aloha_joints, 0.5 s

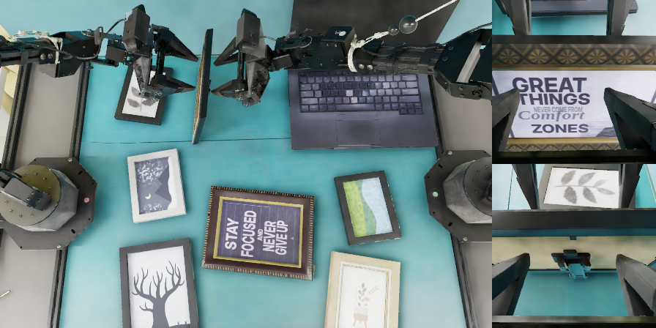R joints -32 28 6 94 26 -109, 250 90 127, 4 88 -48, 100 -6 -1, 65. L joints 64 7 41 -89 56 134, 258 144 135, -5 -90 -43, -100 5 0, 64. Camera -161 32 830, 29 0 -96, -2 -100 0
[1.115, 0.131, 0.720, -1.560, 0.983, 2.337, 1.00, -0.562, 0.492, 0.101, 1.639, 0.462, -1.900, 1.00]

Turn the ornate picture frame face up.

[1.221, 0.180, 0.773, -1.468, 0.969, 2.408, 1.00, -0.563, 0.492, 0.101, 1.640, 0.462, -1.902, 1.00]
